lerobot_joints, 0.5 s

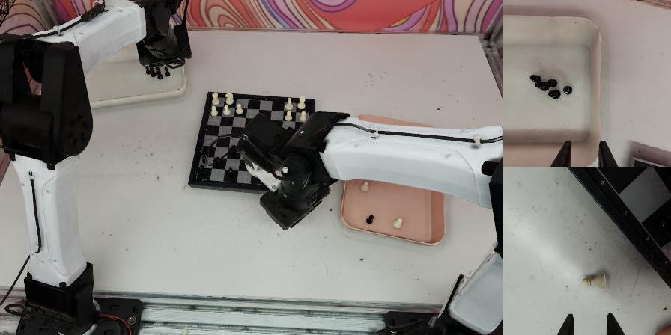R joints 57 98 66 -52 3 12, 187 -41 59, 10 6 -99, 69 -72 2, 24. L joints -13 122 103 -40 -11 -23, 528 218 105, 52 8 -85, 23 -97 5, 19. Camera -126 1 708, 53 4 -85, 5 -100 -1
{"right_j1.pos": 56.7, "right_j2.pos": 98.4, "right_j3.pos": 66.4, "right_j4.pos": -51.9, "right_j5.pos": 3.2, "right_j6.pos": 12.0, "right_grip.pos": 26, "left_j1.pos": -13.3, "left_j2.pos": 122.4, "left_j3.pos": 102.6, "left_j4.pos": -39.6, "left_j5.pos": -11.2, "left_j6.pos": -23.4, "left_grip.pos": 21}

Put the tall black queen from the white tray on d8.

{"right_j1.pos": 55.9, "right_j2.pos": 100.7, "right_j3.pos": 74.2, "right_j4.pos": -60.2, "right_j5.pos": 2.5, "right_j6.pos": -10.5, "right_grip.pos": 26, "left_j1.pos": -9.1, "left_j2.pos": 130.9, "left_j3.pos": 108.7, "left_j4.pos": -38.3, "left_j5.pos": -14.0, "left_j6.pos": -26.3, "left_grip.pos": 20}
